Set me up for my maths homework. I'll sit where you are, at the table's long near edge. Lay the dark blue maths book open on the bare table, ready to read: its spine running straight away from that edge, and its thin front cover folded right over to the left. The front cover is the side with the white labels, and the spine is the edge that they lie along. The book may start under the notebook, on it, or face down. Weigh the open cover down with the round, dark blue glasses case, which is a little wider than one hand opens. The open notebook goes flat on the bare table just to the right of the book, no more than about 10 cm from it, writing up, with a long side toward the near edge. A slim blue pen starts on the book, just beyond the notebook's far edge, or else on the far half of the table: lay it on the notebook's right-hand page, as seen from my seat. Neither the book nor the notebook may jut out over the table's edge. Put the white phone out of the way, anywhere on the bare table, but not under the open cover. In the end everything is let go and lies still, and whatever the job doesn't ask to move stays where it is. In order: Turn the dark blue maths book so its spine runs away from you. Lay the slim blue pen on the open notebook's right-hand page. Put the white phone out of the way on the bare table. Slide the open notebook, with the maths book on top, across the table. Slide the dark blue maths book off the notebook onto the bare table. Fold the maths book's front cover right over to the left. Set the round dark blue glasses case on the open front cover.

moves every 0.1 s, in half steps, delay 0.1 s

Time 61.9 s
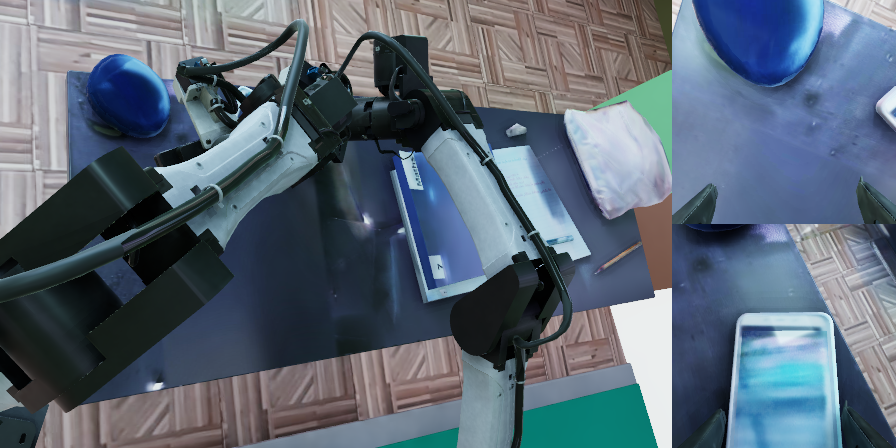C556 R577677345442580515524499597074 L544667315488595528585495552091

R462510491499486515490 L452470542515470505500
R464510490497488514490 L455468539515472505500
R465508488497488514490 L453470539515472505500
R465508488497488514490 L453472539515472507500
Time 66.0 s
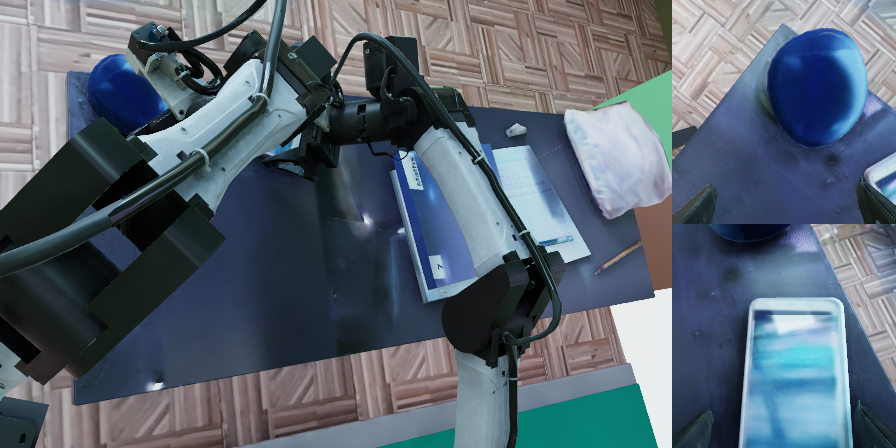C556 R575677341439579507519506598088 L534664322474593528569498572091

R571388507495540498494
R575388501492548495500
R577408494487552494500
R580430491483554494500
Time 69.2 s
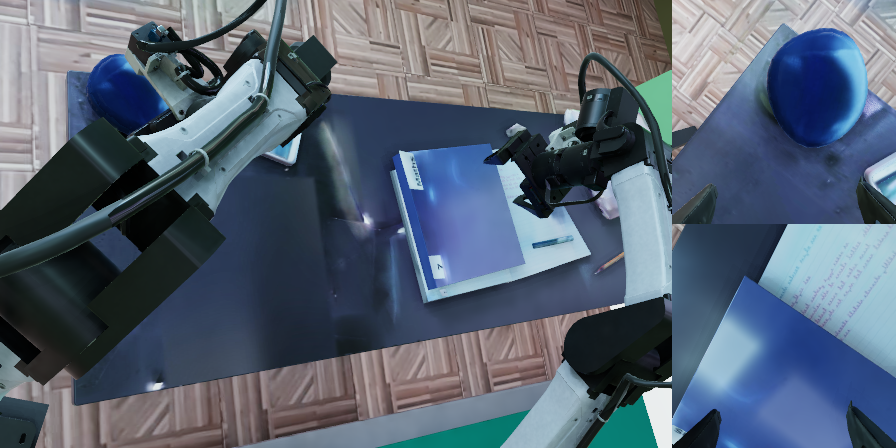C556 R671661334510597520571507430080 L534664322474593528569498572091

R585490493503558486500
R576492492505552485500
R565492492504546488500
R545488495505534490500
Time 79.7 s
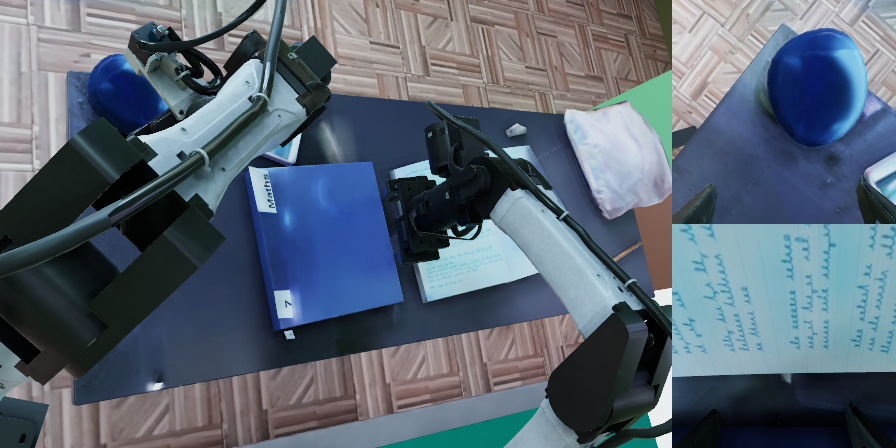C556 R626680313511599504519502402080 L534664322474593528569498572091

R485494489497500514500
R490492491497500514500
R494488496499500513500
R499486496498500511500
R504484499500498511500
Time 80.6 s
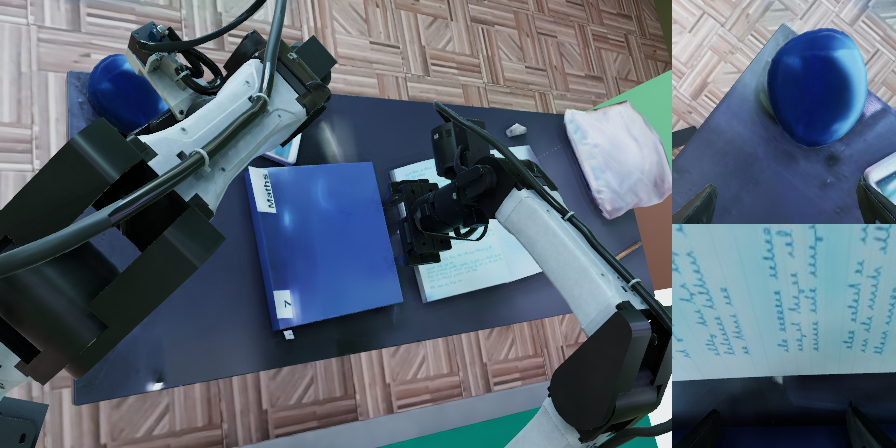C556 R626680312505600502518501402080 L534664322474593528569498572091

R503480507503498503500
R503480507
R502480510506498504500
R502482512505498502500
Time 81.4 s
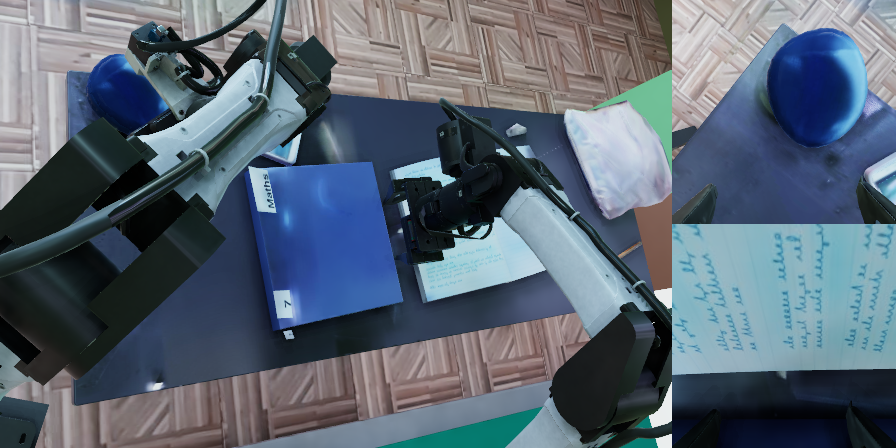C556 R626679312503600502519501402080 L534664322474593528569498572091

R501496502
hold
hold
hold
R509482501 L525508482495504498460
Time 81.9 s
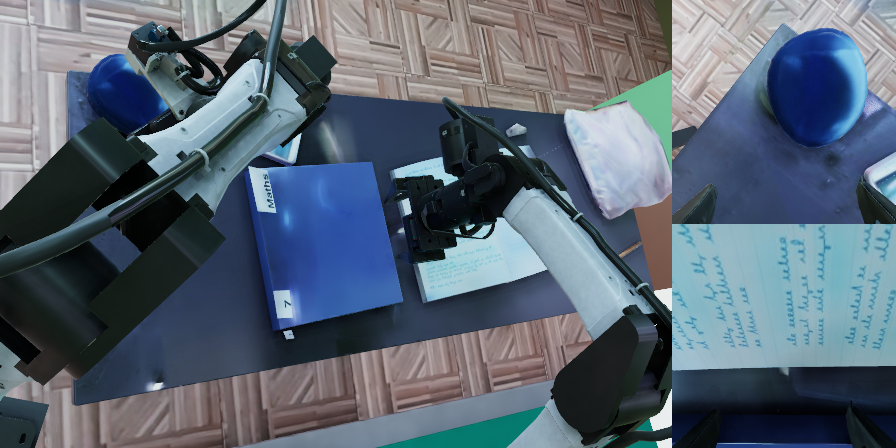C556 R626678313503600503519502402080 L534664322474593528569498572091

R515464501 L548516464492508495460
R517460504 L553520460491508493460
R515444507 L565524452489508489460
R515430505 L563530446486508490460
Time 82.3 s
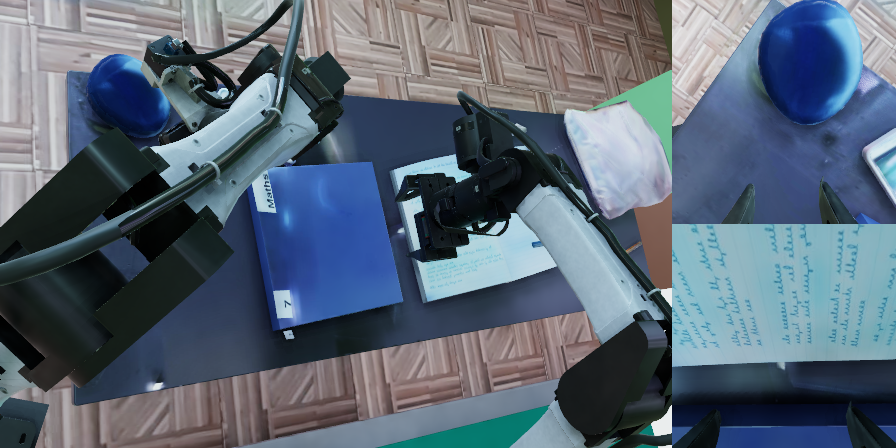C556 R628672312503600502518501402080 L539664318478594527572497569031

R515432507 L557532448486506492479
R510458509505486502460 L562538444485506493500
R504486505505472507460 L565544441485506493500
R499504498500468506460 L559544447485506493500
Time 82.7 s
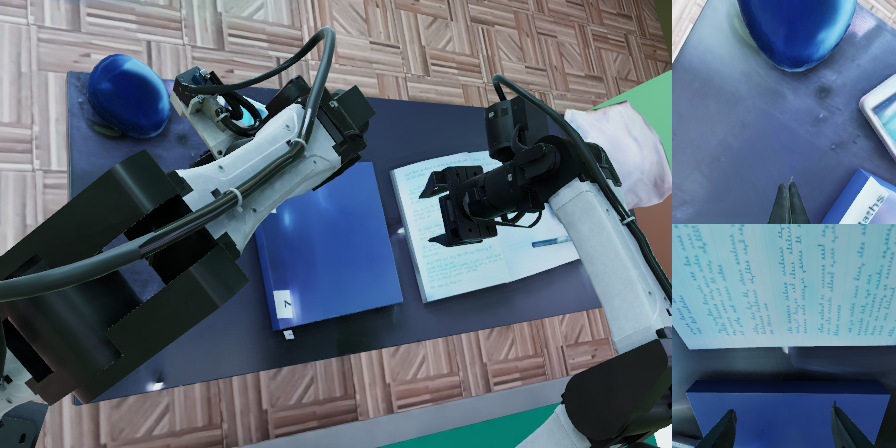C556 R631662313503600504521503402050 L549665311485596524576496565000

R498510494497462510460 L561548447483506494500
R495512493498458511470 L563550446483506494500
R495512493499464509494 L556546455485506495500
R495512493500458511500 L552554469488502496500
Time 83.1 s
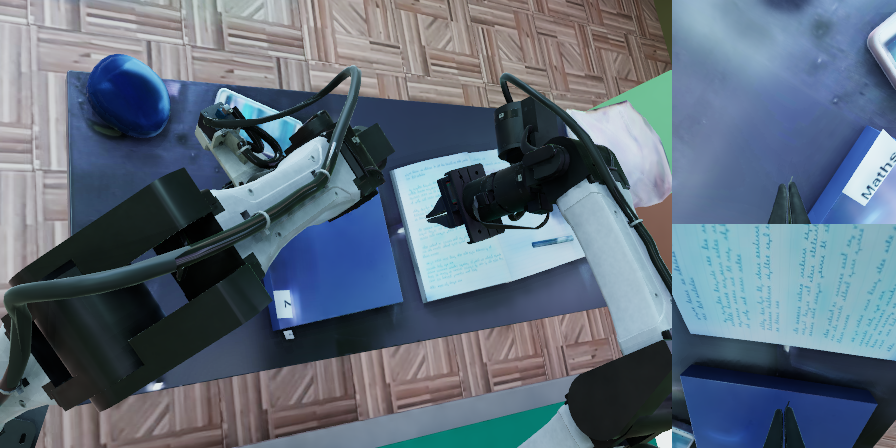C556 R631662313498600504537505407000 L557669303490598519579496561000

R494514490498452511500 L550562485490500497500
R496518489497446514500 L550554496494498500500
R495520487498444516500 L553534499
R493520488498442516500 L557516504
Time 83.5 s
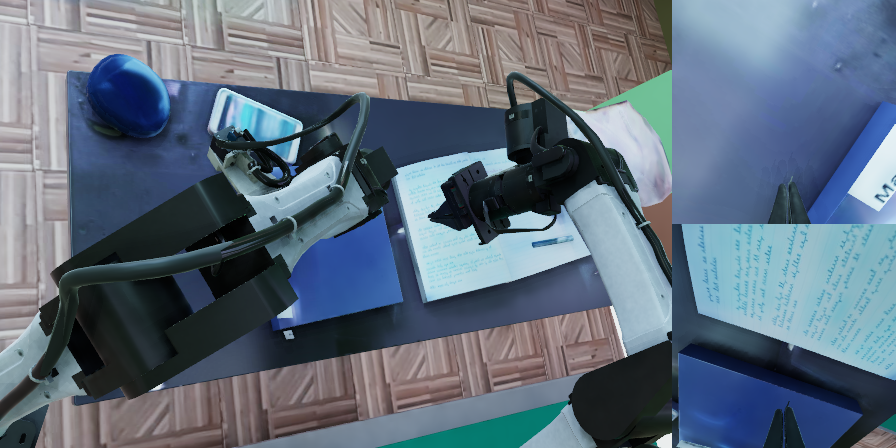C556 R632661314492600505556509418000 L563676301491598516580498561000

R491522488498440516500 L556510506
R491522488498440516500 L551516504
R490524491496440517500 L548520503
R492526495498440516500 L539522500
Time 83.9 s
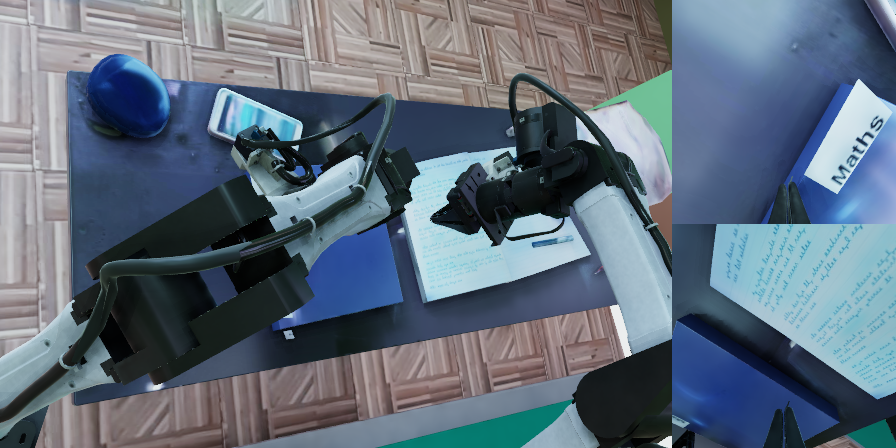C556 R632661313484599504576515436000 L570675303490598516579498561000

R491530499500440517500 L535522497
R490532497500440517500 L505510490
R490532497501442519500 L476500481
R490530497503446518500 L461474481
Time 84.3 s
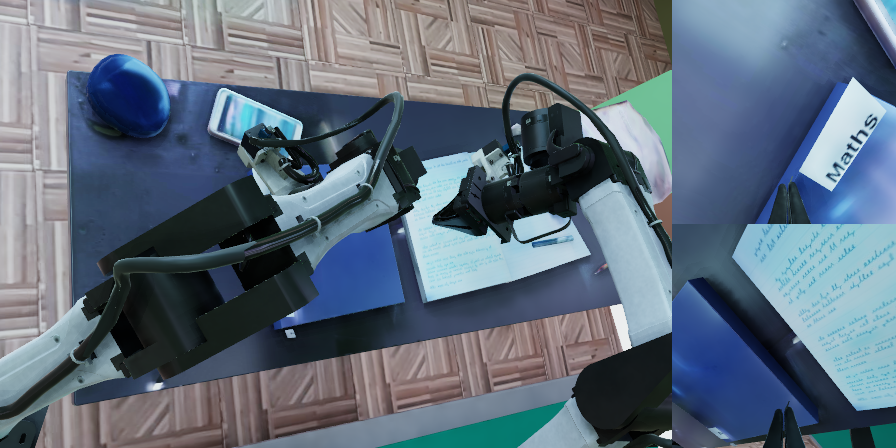C556 R633660312477597501589521460000 L571675303491598517579497561000

R490530497505450518500 L450450483
R490530497502458516500 L462436491
R490530497504456516500 L454446520503496501540
R490532497505454518500 L444466539507494506540
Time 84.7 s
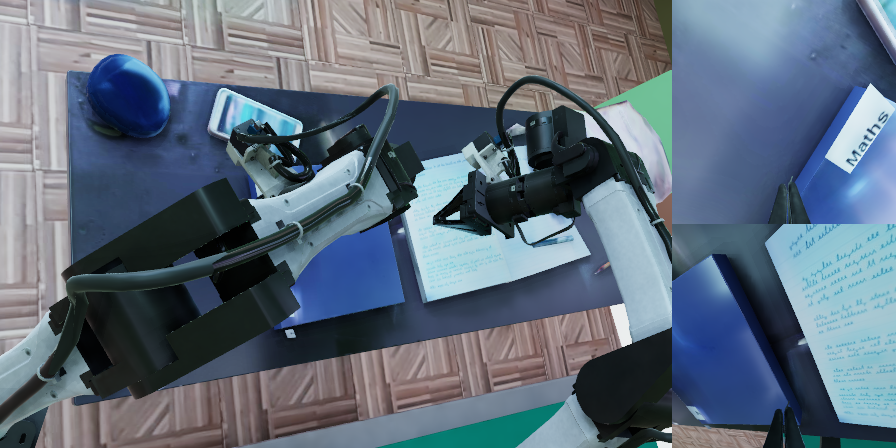C556 R633661312472596500595528483000 L565668301491598516579497562009

R490530497502464516500 L450486538505494509540
R490530497504464516500 L444492545509494512540
R489530498505462518500 L439492549509494514540
R489528498505466518500 L443492547509494512523
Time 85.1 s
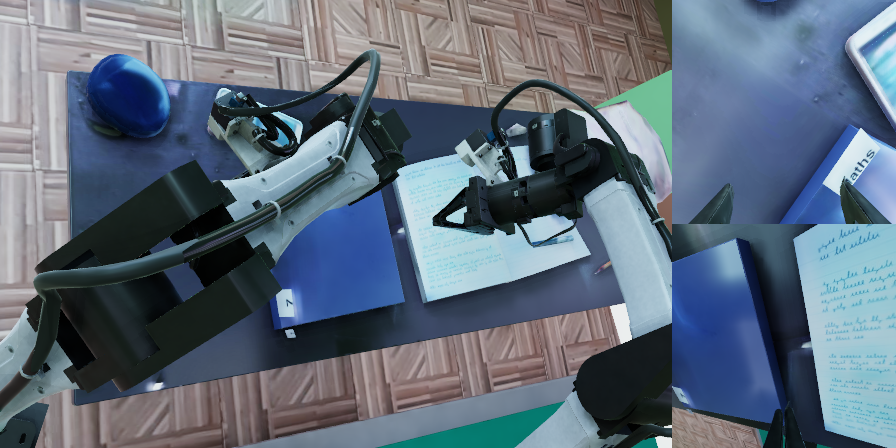C556 R633661312467594499594533503000 L558665308488597519576497565076

R490530497505464518500 L441490553511494513508
R490530497506464517500 L441490553511494513500
R490530497506466517500 L444490549511494513500
R489530498505468518500 L449492545509494512500
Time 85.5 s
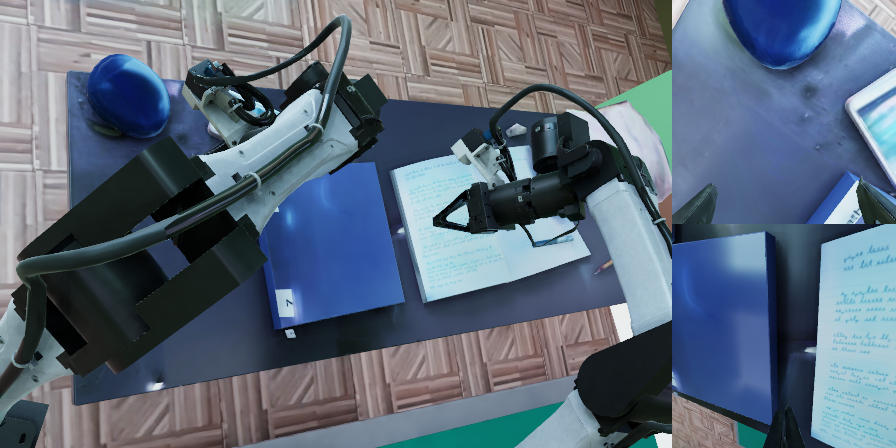C556 R633661312462593499590537521000 L550665316482596522572498569091

R489530498504472516500 L459492537508496510500
R489530498501476515500 L465492533507498508500
R489528498501482513500 L471494530507498508500
R489528498498484511500 L477494528507498506500
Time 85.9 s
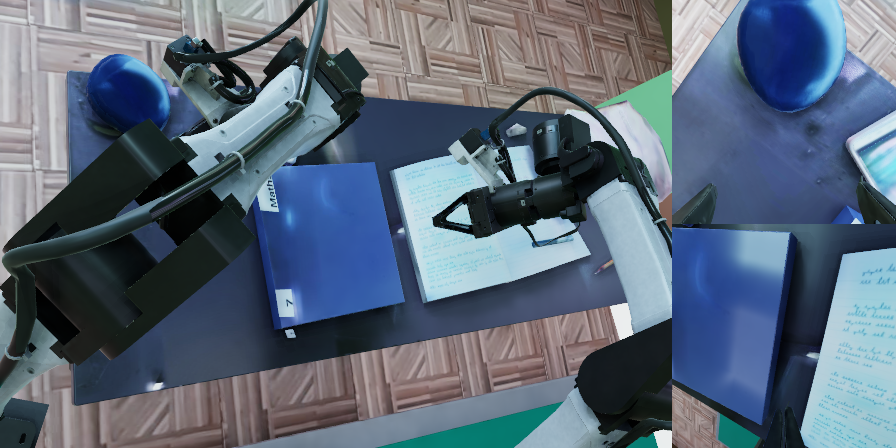C556 R633661312459591499585539535000 L544665321477594524570499572091

R490530497498488511500 L481494524507500506500
R490530497497490510500 L483496524506500504500
R490530497495492510500 L488496520506500504500
R490530495501480513500 L491496516
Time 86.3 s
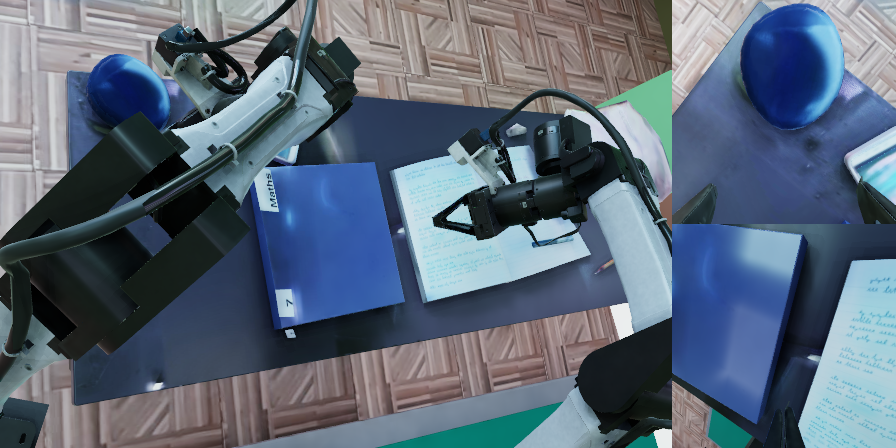C556 R633661312457590499582540541000 L541664324475593526569498573091

R490532495509470518500 L494498511
R492532497516460520500 L495498510
R491534493519456521500 L495498510
R488536490521454522500 L497498510
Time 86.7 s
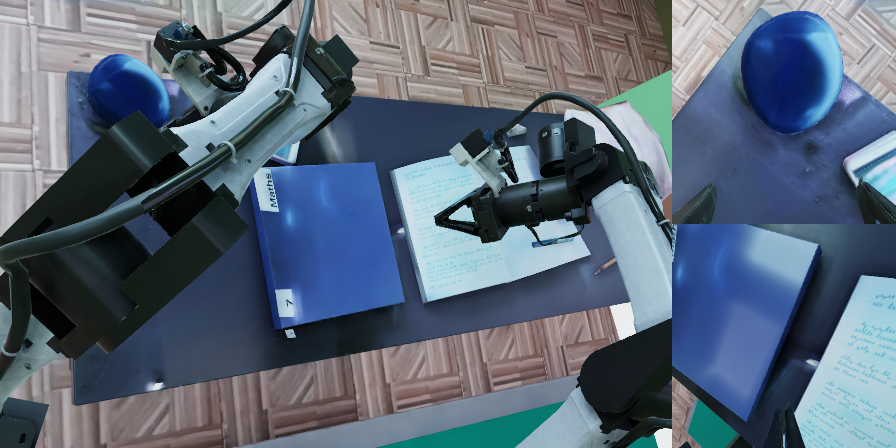C556 R634660312454589500574539555000 L541664324475593526569498573091

R485538489522454524500 L497498508
R485536489524454523500 L500498506
R485534489526454524500 L501498504
R485532489526454524500 L501500504
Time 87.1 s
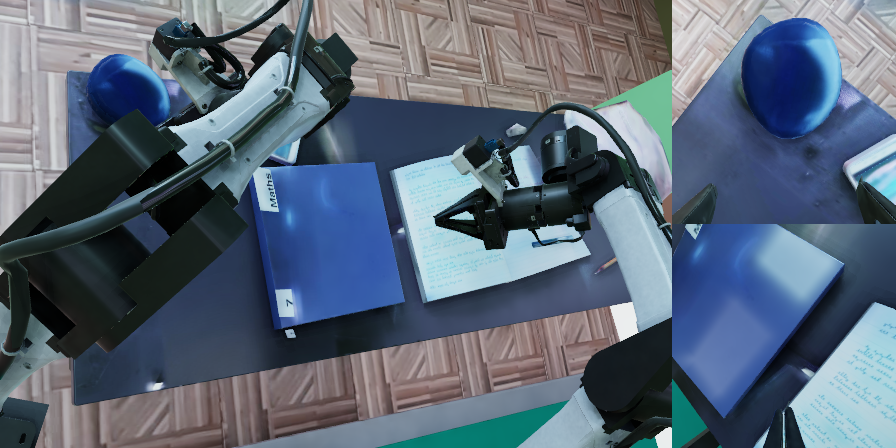C556 R634661312447585502557533575000 L540664325474593527569498572091

R483530489528454523500 L503500503
R483530489528454523500
R482532487528454523500
R485534489528456523500
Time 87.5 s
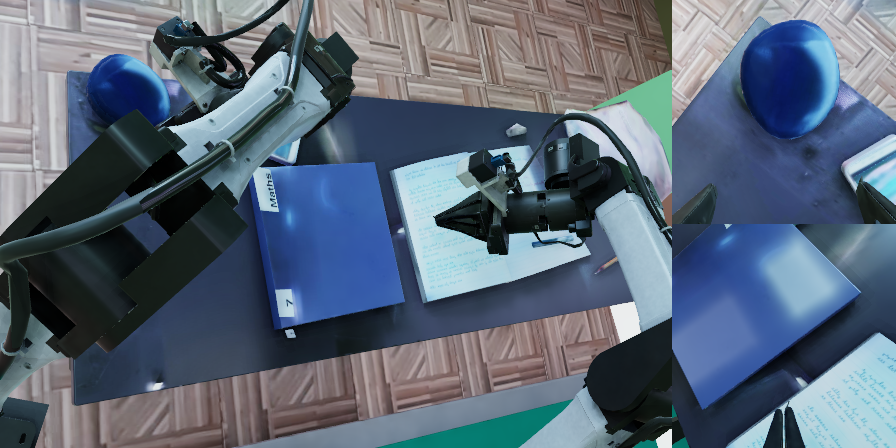C556 R635661313441581505536521591000 L540664325474593528569498572091

R484538487526456524500
R484540485525456525500
R484540487525454525500
R484534487515466522500
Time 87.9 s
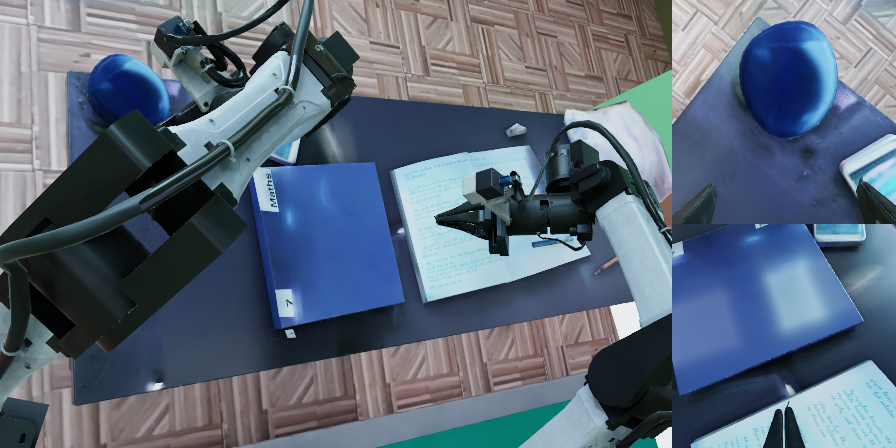C556 R635662312435575505515506599000 L540663325474593528569498572091

R486528497511480517500
R488520502505492513500
R490520502500496511500
R490520502495500510500
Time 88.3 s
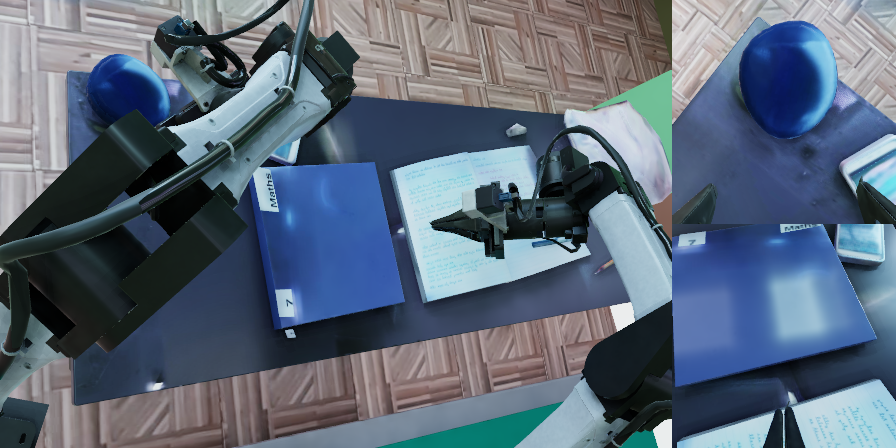C556 R634663311431572502503499600000 L540663326474593528569498572091

R492522501495500508500
R493520498494500507500
R496512500495500504500
R496504500
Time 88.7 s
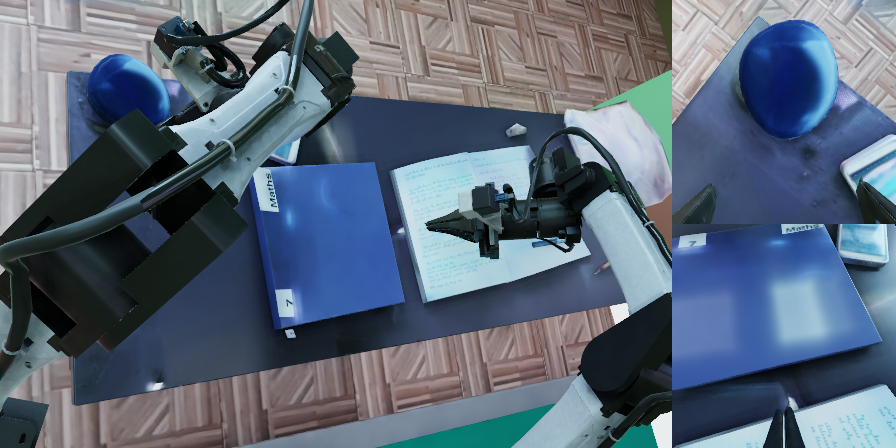C556 R633665311429570501502501600000 L540664326474593528569498572091

hold
hold
hold
R486528497 L493522509
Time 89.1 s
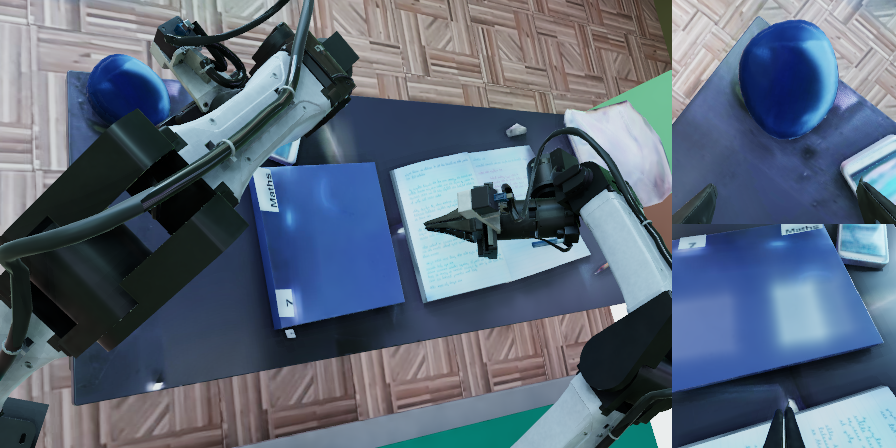C556 R633666312428569501502501600000 L540664326474593528569498572091

R473556495 L484544519500496500500
R463576488 L474562521496494501500
R460574479490502502500 L461580511492494507500
R464566479488502502500 L464584507490496508500
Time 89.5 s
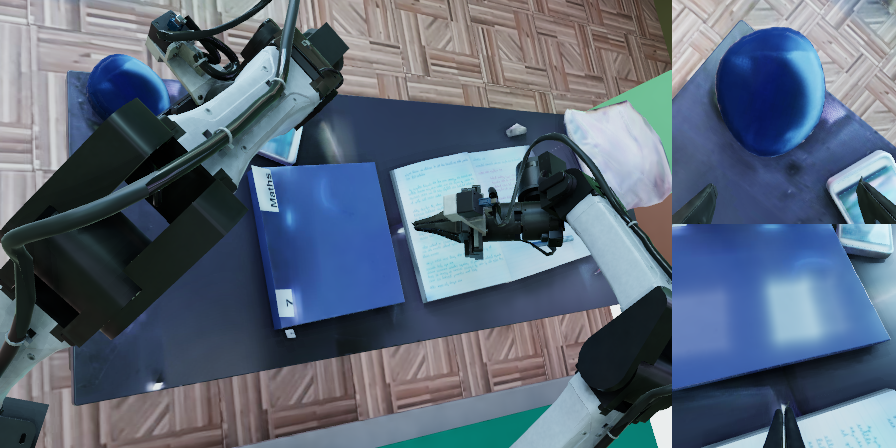C556 R631673313429570504502497600000 L540669331476592530567493574091

R477544479488502502500 L471570498490500506500
R484526480490502502500 L476556492491500505500
R485514484492500501500 L482536486493502505500
R486512486494500500500 L485524484493502505500
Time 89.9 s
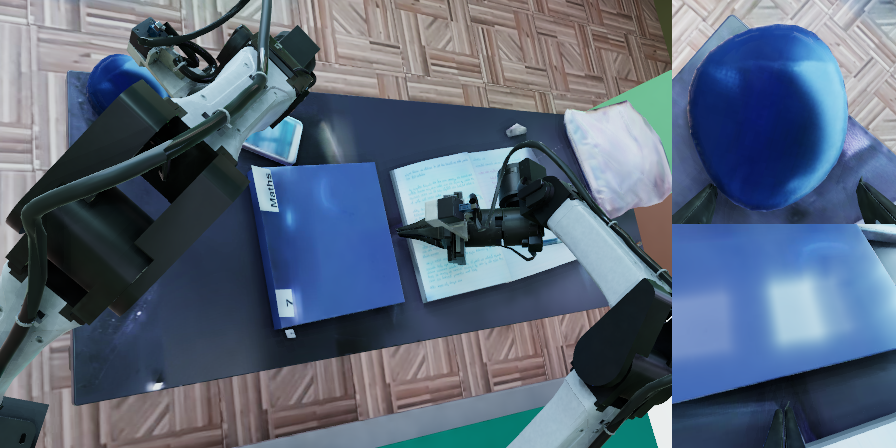C556 R629678312428570503503499600000 L537678334475592529565494576091

R487510488 L487518483493502505500
R487510488494500500500 L487516483493502505500
R478508487 L477518491493502505500
R472504489 L470516499493502505500
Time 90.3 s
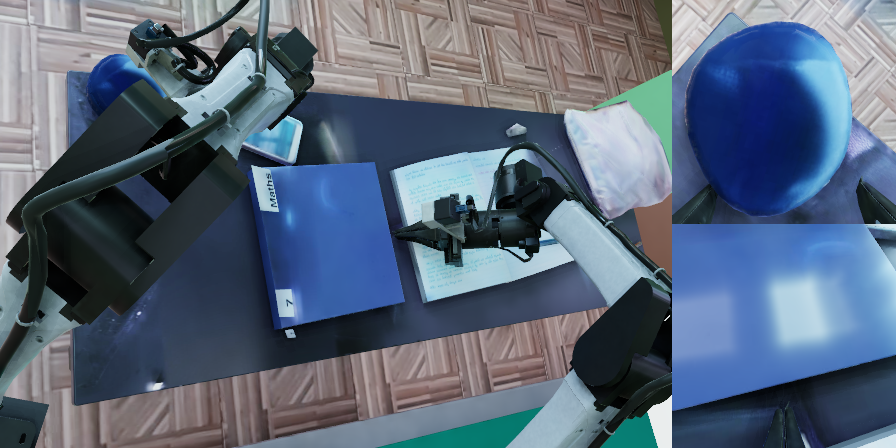C556 R628679311428570501503501600000 L537678333474592529565495575091

R467498491 L465512509495502504500
R469494491 L466510511
R477482490 L476510505
R476470488 L486510497494502502500
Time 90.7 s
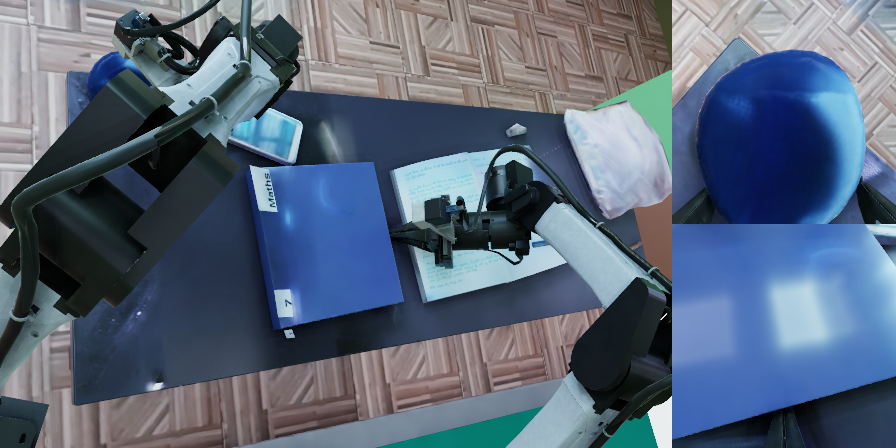C556 R624680310427569502505502600000 L533679336474592528565496576091

R479458491 L493512492
R483446494 L495510491
R483436496 L495510491
R483430500507498502500 L495508491
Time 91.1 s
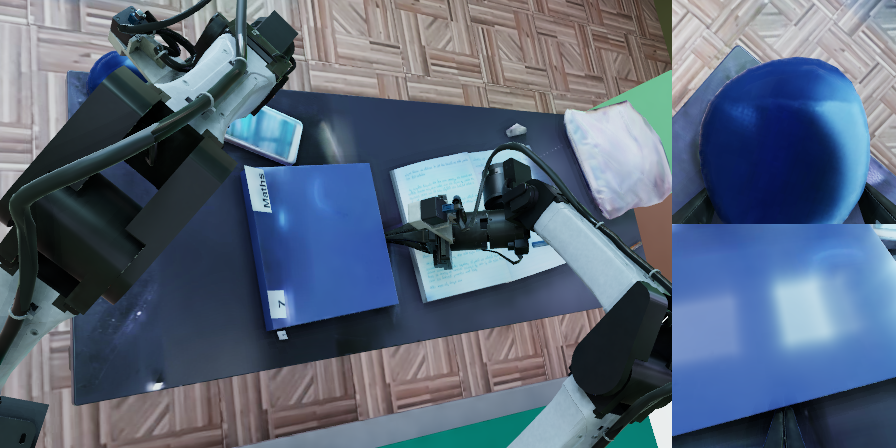C556 R623678309429570500504505600000 L532679336473592528566496575091

R482428503509498501500 L495508491496500501469
R481426507509498501500 L497506493498500501469
R506438515510498505500 L498476494498500501473
R527450520512498508500 L497450493498500501474
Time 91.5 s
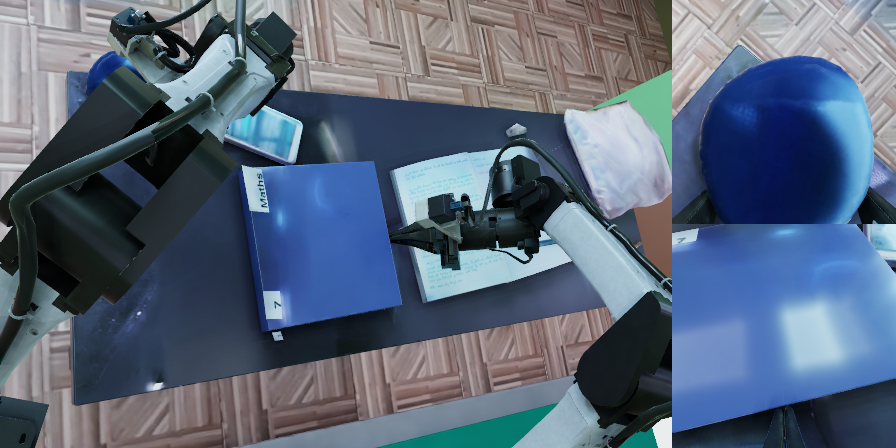C556 R621673307428570498504507600000 L532679336473592527566497575088

R540462525513498512500 L499430498500500500474
R540478525514498510500 L509430512507500495490
R529508519511498506500 L516436524514500491490
R513520512510498505500 L514446520514500491490
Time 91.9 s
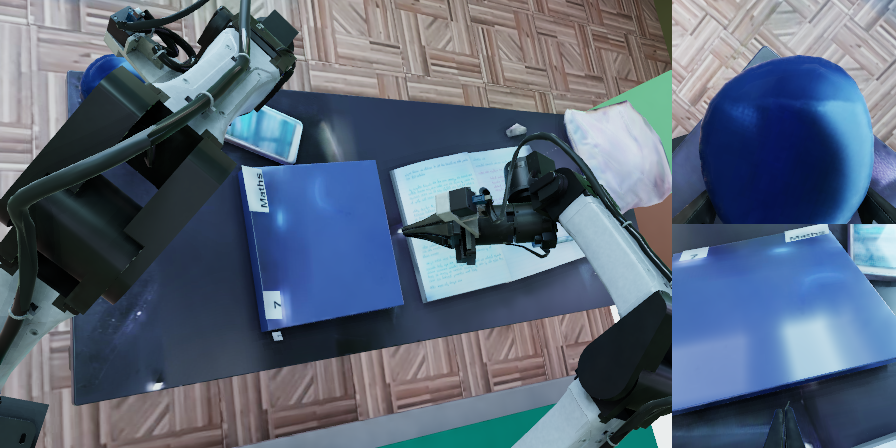C556 R625668309425566499504506600000 L530677333470593522566504575087

R509522512510498503500 L512448519512500493490
R509522507508500503500 L512448519512500493490
R508526499 L512448519512500493490
R507526497 L512450519512500493490
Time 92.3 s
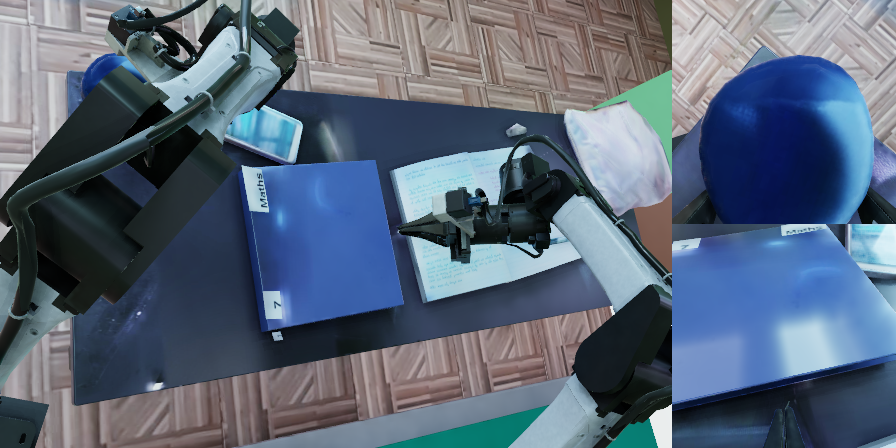C556 R625672310424565500503503600000 L530676333470593522566504575087

R507524497501500504500 L508456516512500493490
R507522497 L504466511509500495490
R508522499 L503478507506500498490
R510516498 L501494504
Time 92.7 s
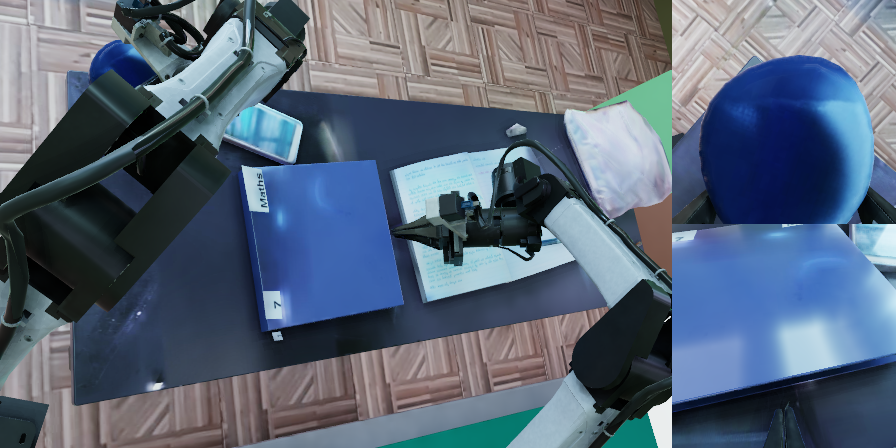C556 R624675310423564500503503600000 L531671335473593526566498575087

R510510498
R510506498 L497504499
R511506500 L497504499
R510506498 L497504499
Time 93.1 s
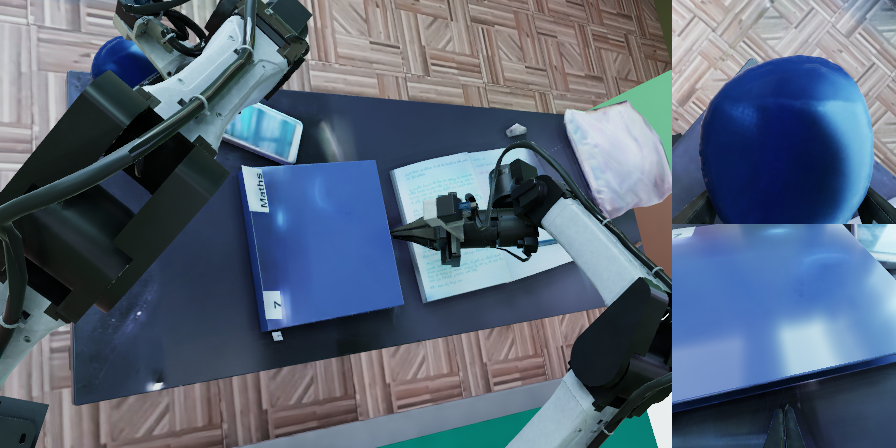C556 R624676310423564500503503600000 L532670336474593527566497575087

R510506498
R506504500
hold
hold
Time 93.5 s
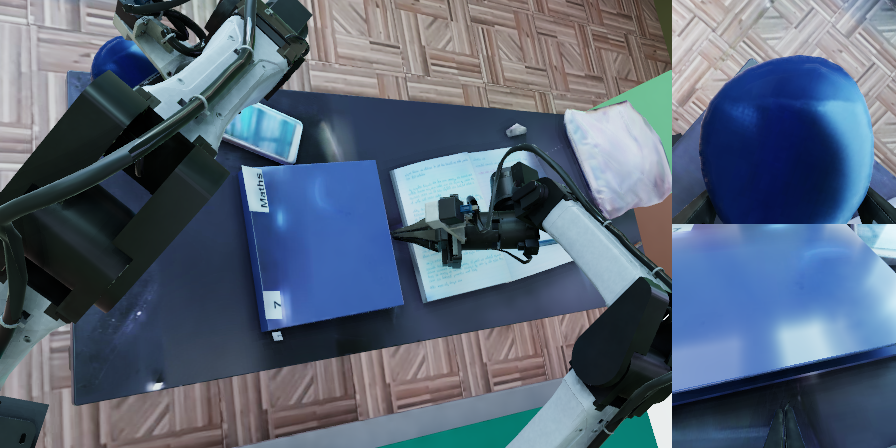C556 R625677310423564501503502600000 L532670336474593527566497575087

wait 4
L499504498
R489498498 L496500500500516500490
R478500493499500503500 L489498500500532500490
R467498487 L484494498499544503490
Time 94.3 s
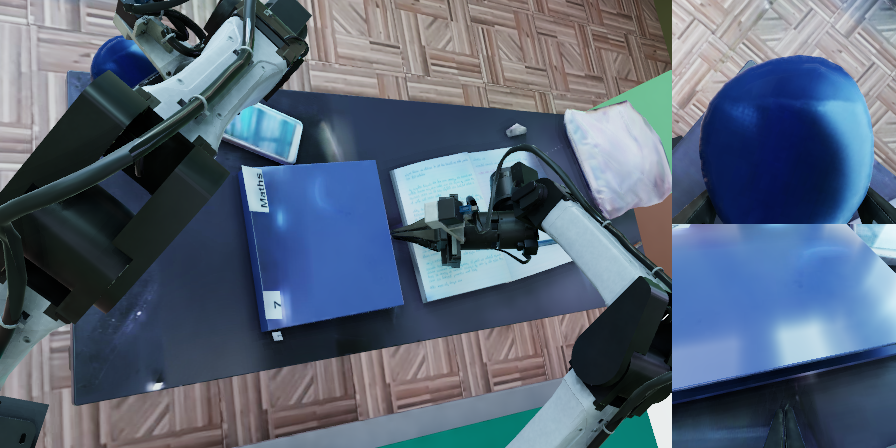C556 R625677310423564502503501600000 L531671336474592528568497573087

R461490487 L483484500499550503490
R455476489500500504500 L487482501498554501490
R457460493501500508500 L489486498496556500490
R464448496501500515500 L490490495496556500490
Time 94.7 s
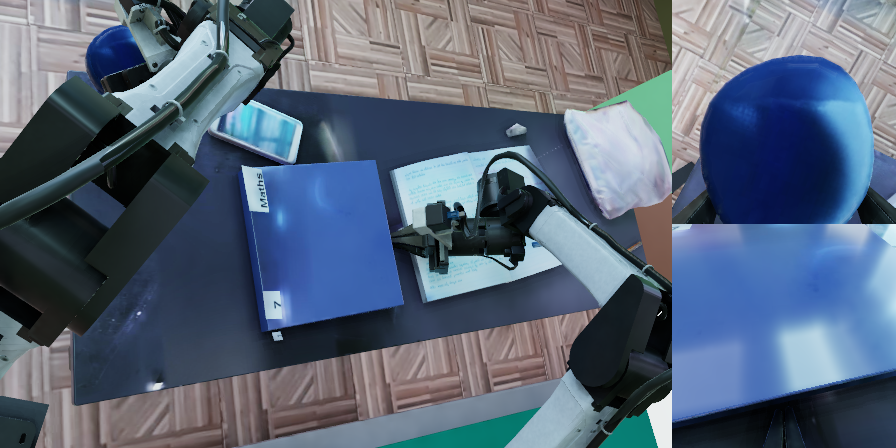C556 R622680308421562500503503600000 L527669337480592534583498555087

R463436499503500520500 L490490495496558500490
R457422499505500524500 L492490495496558500490
R455414500507500523500 L494490496497560499490
R451398500508502516500 L496490495497560499490
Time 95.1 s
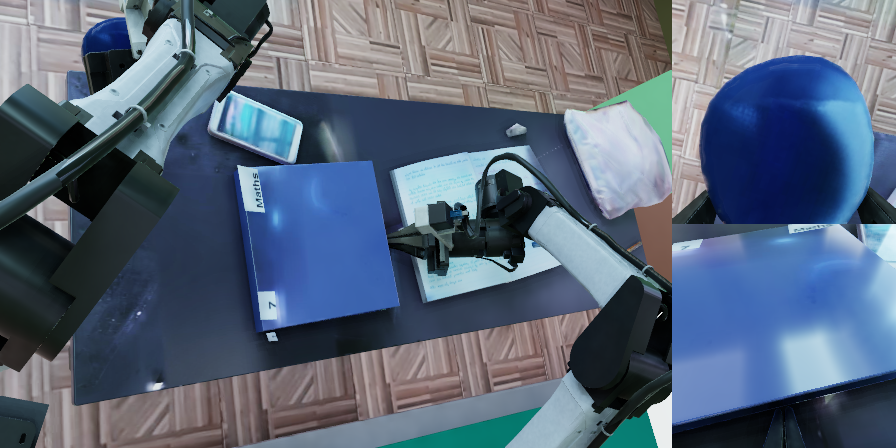C556 R619677307418557500504506600000 L522667337488592538595499532087

R452392499510504509500 L498492494497560499490
R448388494506508504500 L498492494497558499490
R443390490503512501500 L500492496497556497490
R448412488498510501500 L504492494499546496490
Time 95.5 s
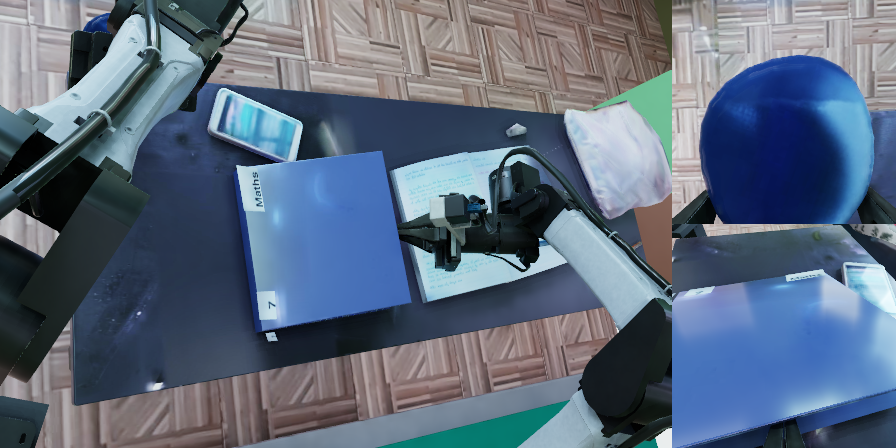C556 R614664307416553505506501600000 L519666338497592539600501506087

R447416484493512498500 L507492497500544494490
R442420484490514497500 L507492495500544494490
R443424481492514497500 L505492496500540494490
R438424479492518495500 L505490496500542494490
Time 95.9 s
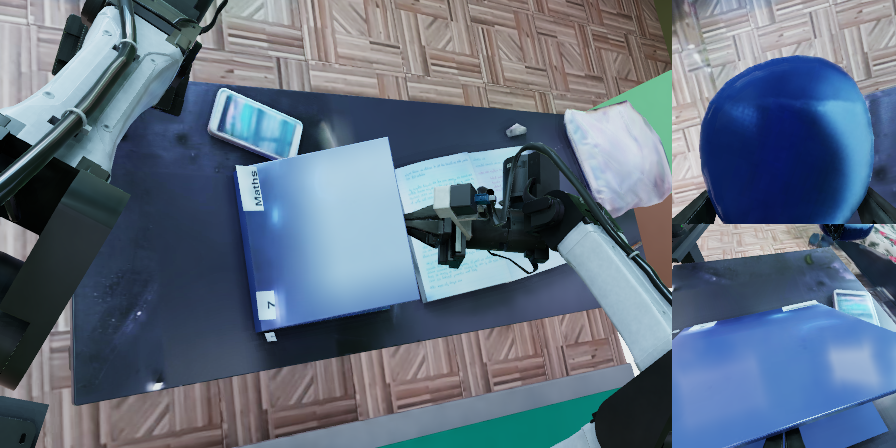C556 R606653306416554510511500599000 L516665339504593538599502487087

R436430477491520493500 L507490497500544494490
R439438476488520492500 L507490497500540494490
R434442474486522490500 L507488497502542493490
R433448476488524490500 L507486495501544491490
